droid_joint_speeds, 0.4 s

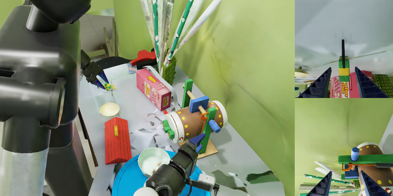R joints 6 -31 -1 -105 -126 34 -96, 429 -184 243, 82 57 0, 0 0 -100, 56. L joints 4 94 -81 -98 -110 42 100, 133 433 34, 53 -26 -81, 45 89 1, 47. Camera 169 -611 851, 14 73 -67, 98 -19 0

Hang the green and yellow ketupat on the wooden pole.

[0.00, 0.00, 0.00, 0.00, 0.00, 0.00, 0.00, 0.46, -0.01, 0.00, -0.01, 0.02, -0.03, 0.00, -0.06, 0.95]
